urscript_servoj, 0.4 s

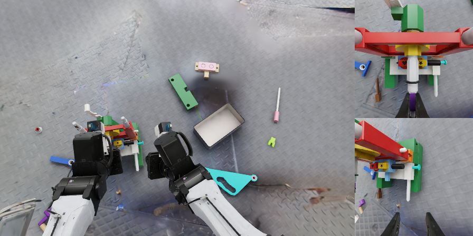R joints 14 86 38 -6 -14 29, 325 -39 154, 48 37 -80, -6 -89 -45, 36. L joints -14 92 53 -21 -3 -6, 371 86 172, 49 -7 -87, -12 -99 1, 9. Camera 165 -64 875, 34 -10 -93, -29 -96 0
servoj([0.2529, 1.5039, 0.6563, -0.1125, -0.2392, 0.5105]) # right
rq_move(157) # right
servoj([-0.2392, 1.6144, 0.9284, -0.3710, -0.0460, -0.1029]) # left
rq_move(231) # left

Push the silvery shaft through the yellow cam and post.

servoj([-0.2365, 1.6497, 0.9706, -0.3703, -0.0504, -0.1073]) # left
rq_move(255) # left
